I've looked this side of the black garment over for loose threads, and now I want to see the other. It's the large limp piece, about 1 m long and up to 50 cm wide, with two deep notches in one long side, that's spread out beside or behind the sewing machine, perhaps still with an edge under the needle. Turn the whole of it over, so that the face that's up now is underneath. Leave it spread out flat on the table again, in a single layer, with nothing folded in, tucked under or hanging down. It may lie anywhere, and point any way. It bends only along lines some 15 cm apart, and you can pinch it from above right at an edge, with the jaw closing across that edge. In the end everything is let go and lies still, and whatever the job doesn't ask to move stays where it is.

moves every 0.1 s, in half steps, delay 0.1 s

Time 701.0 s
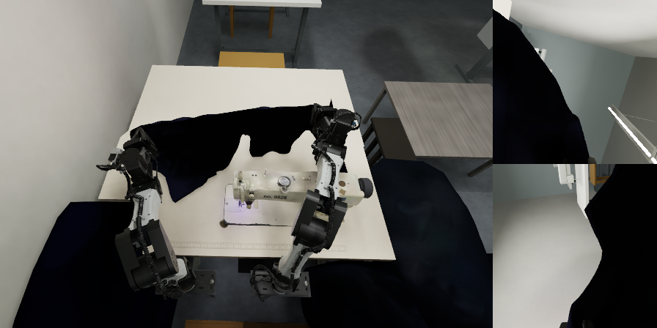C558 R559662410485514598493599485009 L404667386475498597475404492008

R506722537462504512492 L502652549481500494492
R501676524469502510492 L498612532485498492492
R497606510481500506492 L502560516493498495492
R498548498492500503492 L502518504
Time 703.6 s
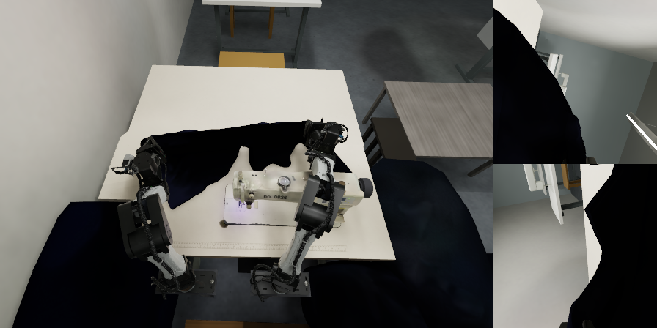C558 R560690416485526595490596472009 L404687392474507596474404500008

R500510498
R500508498
R498506498
R498504500
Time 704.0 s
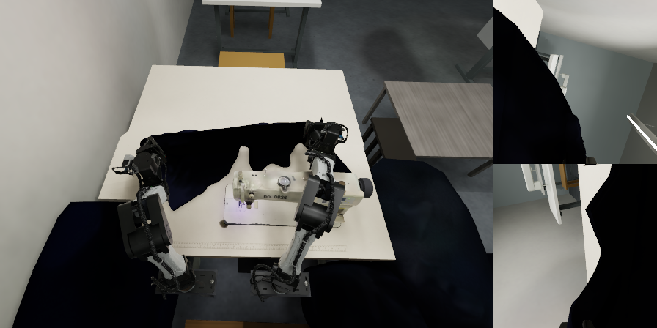C558 R560690416485527595490595471009 L404688392474507596474404500008

R498504500
hold
hold
hold
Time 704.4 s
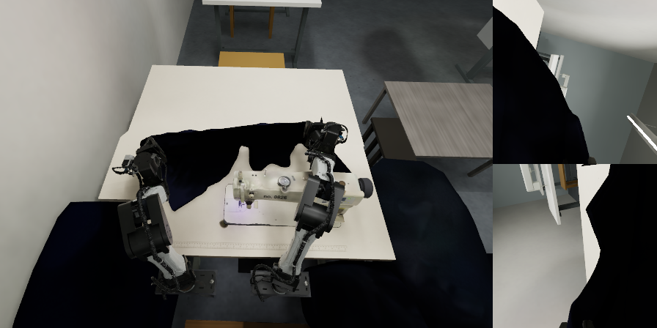C558 R560691416485528595490595471009 L404688392474507596474404500008

hold
hold
hold
hold
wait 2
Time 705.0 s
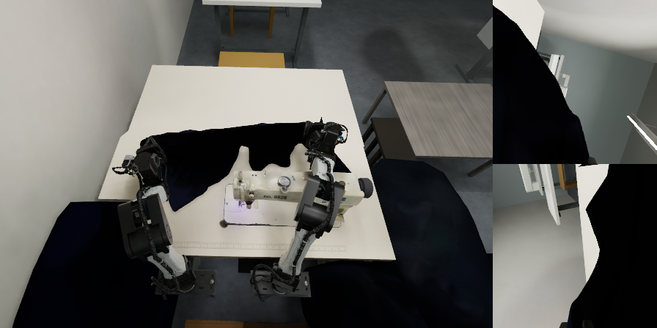C558 R560691415485528595490595470009 L404688392474507596474404500008

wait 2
R497508528496500500492 L497510526492500499492
R493518556492500499492 L494520550482498496492
R493518556492500499492 L492518551482498496492
R489522559490502497492 L489530563474498497492
R486518565490502497492 L484542569468496494492
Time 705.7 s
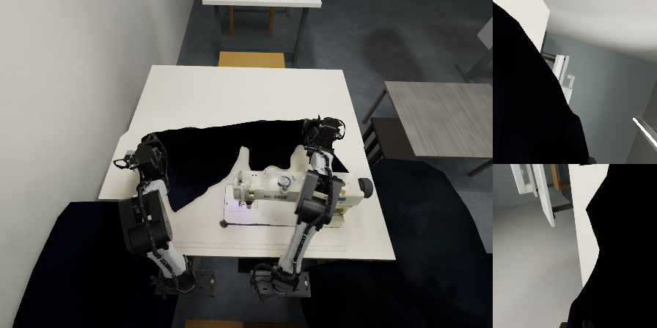C558 R560697422485533593489593465009 L404688398474512596473404505008

R487490561501500494492 L485542561472496495492
R488474569505500491492 L485546563470496496492
R487462573507500489492 L482548566468498496492
R488452569512500487492 L485538561472498499492
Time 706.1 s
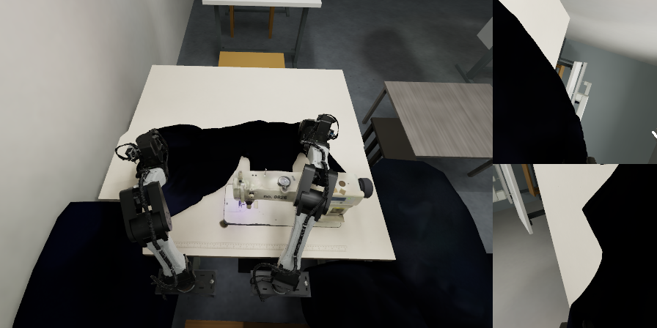C558 R558708431485545588486587453009 L403693409475525593470406517008

R485456573512500487492 L483548560468498498492
R484452581514500486492 L481554562466498498492
R487438575518500486492 L482544554472498499492
R490430553522498484526 L487538529478498499492
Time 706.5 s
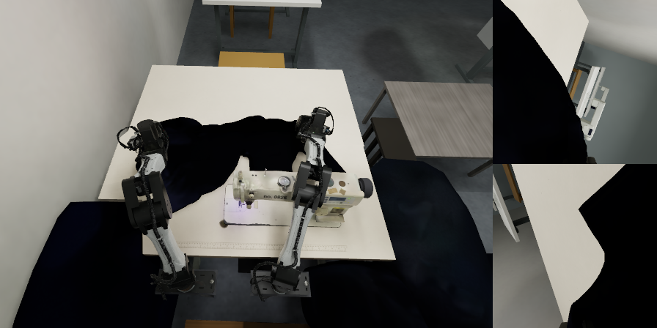C558 R557714439486552584485583447009 L402696418475535590468409527008

R494416532524498485526 L489532505484498500492
R496402530530496485520 L492526501488498501492
R494396536534494486500 L492524501490498501492
R494390538536492486500 L492524503490498501492
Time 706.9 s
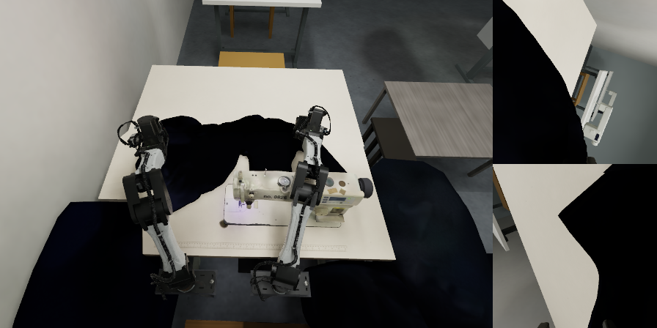C558 R557719439489557581484580442033 L401698420475539589468410530008

R491388539538490486500 L494522503492500501492
R489370521536492488500 L492536515486500500492
R488364501529492489500 L491548527482500500492
R490350485527494491500 L490554533480500500492
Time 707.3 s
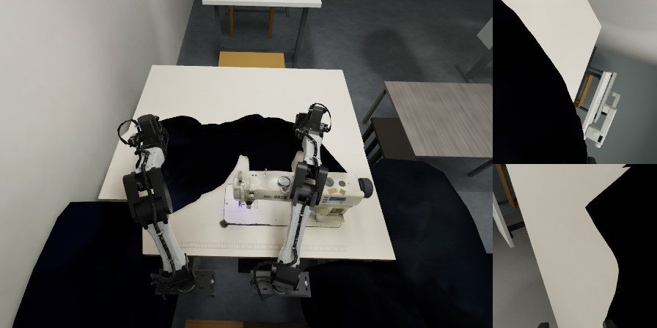C558 R556715441489554583487582445033 L401700422475542587467412533008

R491352487527496493500 L494542519484500500492
R482342478527496493500 L494544515484500502492
R473354469523496495500 L496548516484500502492
R465370460519496496500 L495556524484500502492
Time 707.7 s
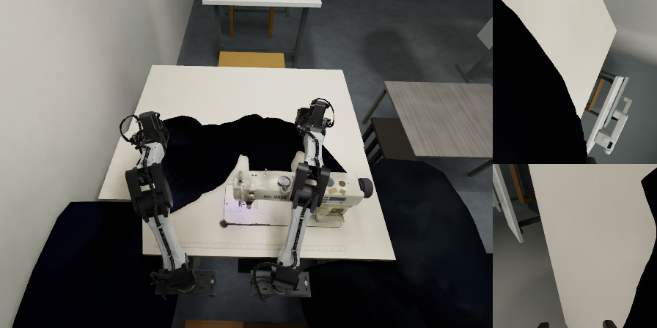C558 R555702438489551586489585448033 L400705426476548584465415539008

R457370457517498496500 L496568520482500502492
R455368456517498496500 L494572515482500502492
R461372457516500498500 L495568511481500504492
R474394467516502498500 L497554506485500504492
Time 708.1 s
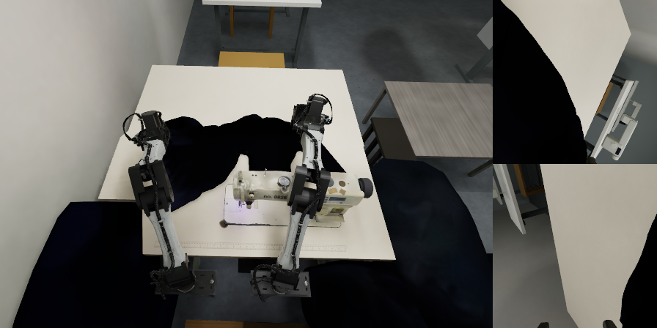C558 R547689431487549586492586449033 L399714431478554581463418544008

R481408470514502500500 L498540498487500507492
R485420472512504499500 L501528494489500507492
R485424472512504501500 L501526494489502507492
R485422474514504502500 L501526494489502507492
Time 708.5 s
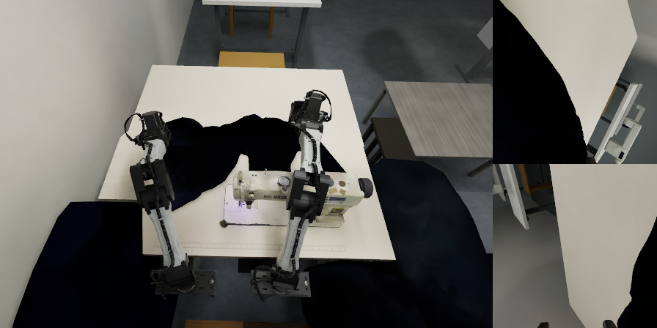C558 R544684429487549586492586449033 L399715432477555581463419545008

R487418476514502502500 L501526494491502507492
R490418479516502500500 L501528494491502507492
R492422481516504500500 L501526494491502507492
R492422481516504500500 L501522494491502507492
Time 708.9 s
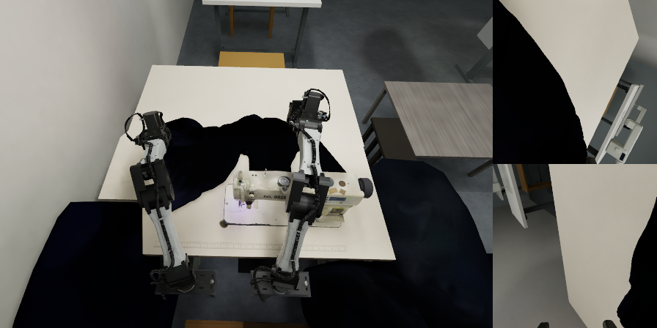C558 R542681426487550586492586449033 L399716432477555580463419545008

R490424481516504502500 L501518494493502505492
R492426481516502502500 L501512494496502504492
R496432483516502502500 L500508496
R497438488516502502500 L500508496
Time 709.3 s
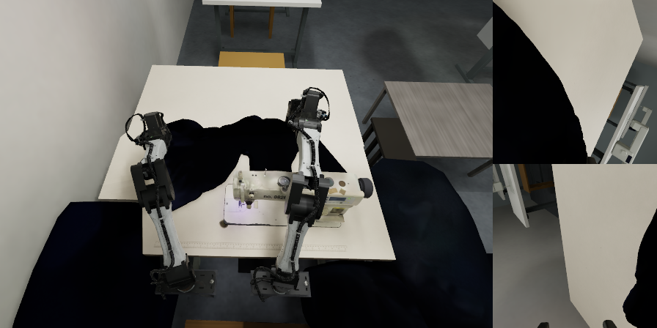C558 R541678425487550586492586449033 L399718431476557579465419548008

R499440490514502502500 L500506496
R499440490514502502500 L500506498
R499440490516502502500 L500506498
R499436492518502500500 L500506498
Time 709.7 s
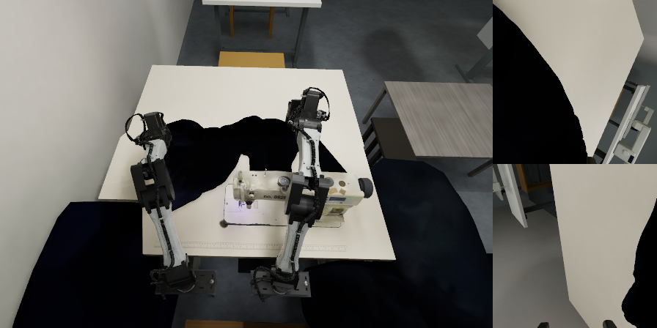C558 R541679425487551585492585448033 L399718431476557579466419548008

R499438494516502500500 L500506498
R500448500516502500500 L500504498
R502470504510502499500
R501492506
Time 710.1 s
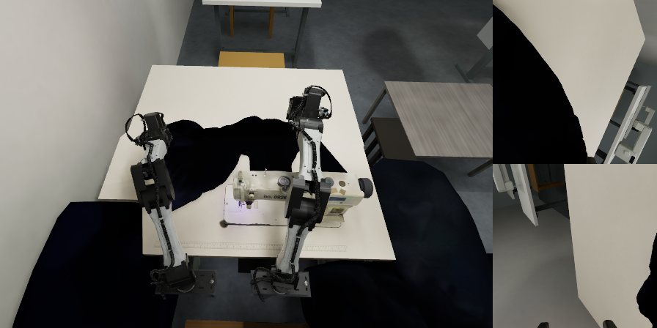C558 R540671423488545588491588454033 L399718431476557578466419548008

R502506504
R500508504
R500508502
R500510502
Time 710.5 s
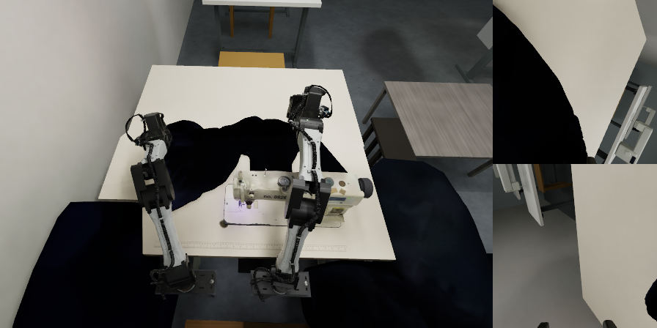C558 R541670423489544589491589455033 L399719431476557578466420549008

R502510502
R502510502
R500510502
R500510502
R502508502
R500508502 L500498500500500498530
R500508502 L500498502500500498530
R500508502 L500498502500500498522
R500508502
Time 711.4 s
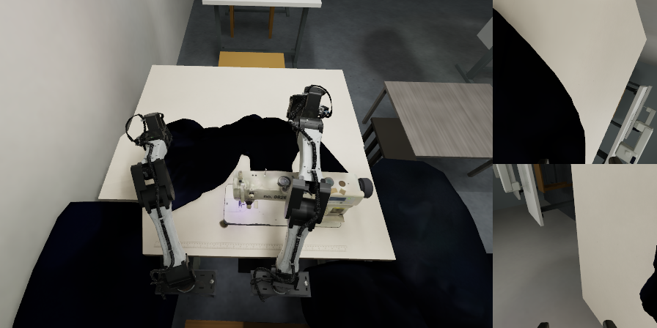C558 R541670423489544589491589455033 L399719431476558578466420549036

R500508502
R500508502 L500494500
R500508502 L502502530510498503500
R500508502 L505510559519496506500
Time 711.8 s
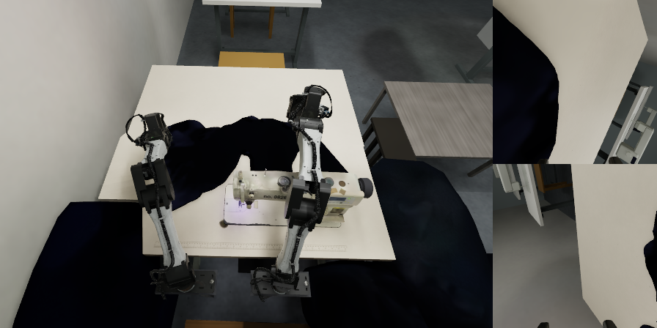C558 R541670423489544589491589455033 L399719431476558578466420549036

R500506502 L506508571523496509500
R500508502 L505466557527494509500
R500506502 L501414540533492510500
L495362509535490510500
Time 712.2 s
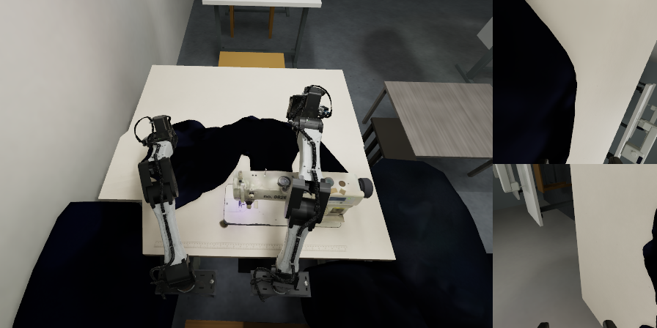C558 R540671424488544589491589455033 L403728437476556579468418548036

L494338485533490510500
L494348481527492507500
L491356495530492506500
L496356479526494505500
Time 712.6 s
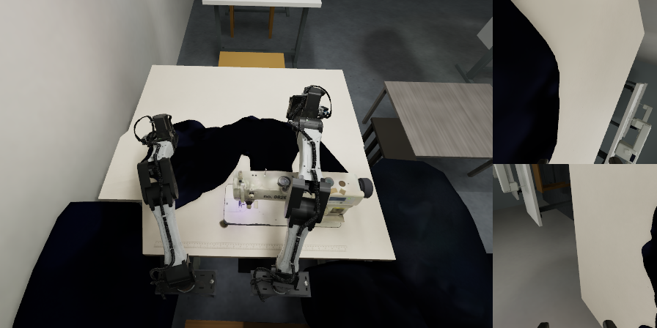C558 R540671424488544589491589455033 L403720435474553581470416545036

L504366450518496502500
L509354427514496502500
L504358448518496502500
L505360444516496502500
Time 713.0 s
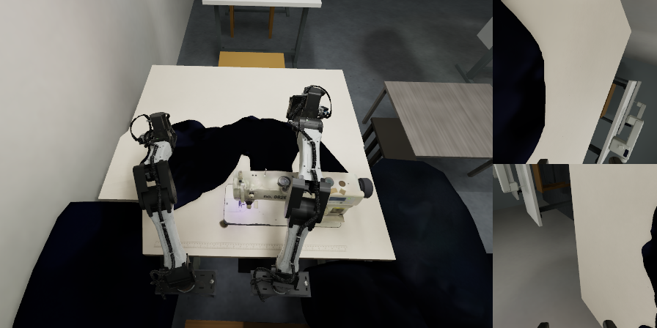C558 R540671424488544589491589455033 L405709428473551582470415543036

L501404460510496499500
L500440466504496498500
L496452481506496499500
L496458483506496499500
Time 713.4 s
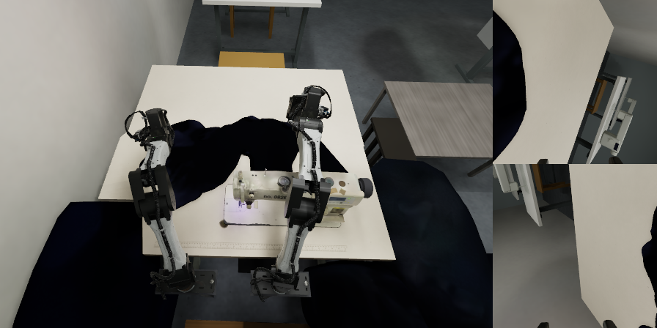C558 R540671424488544589491589455033 L406700424473548583470414541036

L494454485508496499500
L494452485508496499500
L495452489510496501500
L497458494510498501500
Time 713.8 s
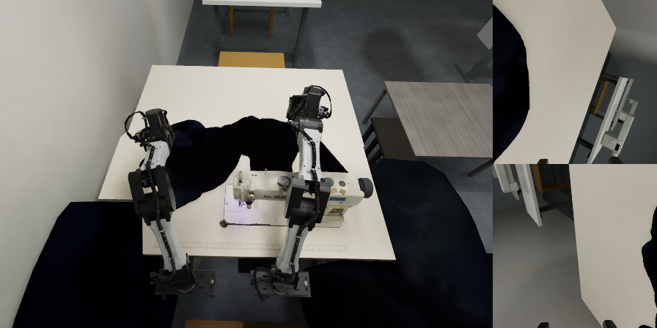C558 R540671424488544589491589455033 L406698423473548583470414540036

L496476498506498501500
L496494502
L496504504
L496504504
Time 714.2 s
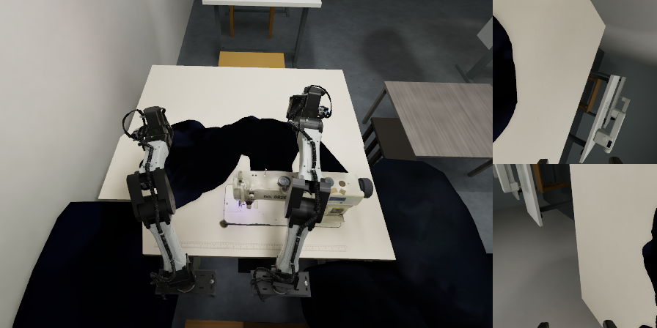C558 R540671424488544589491589455033 L406694422473546584469413538036

L498504504
L498504504
L498504504
L498504504
L498504504
L498504504
L498504504
L500504504
L500504504
L500504502
L500504502
L500506502
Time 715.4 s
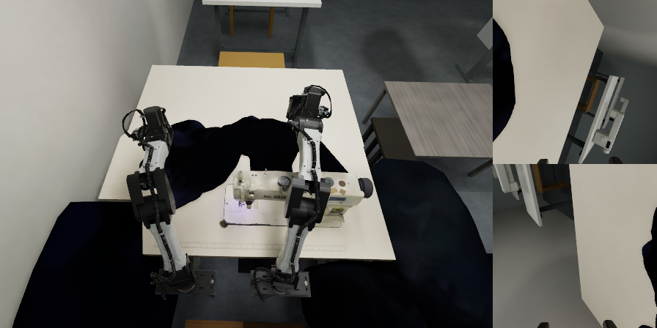C558 R540671424488544589491589455033 L406694422472545585469412537036

L500506502
L500506502
L500506502
L500506502
hold
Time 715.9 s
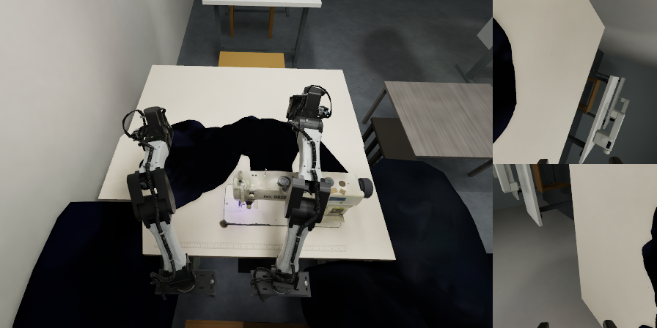C558 R540671424488544589491589455033 L406694423472546585469412537036

done
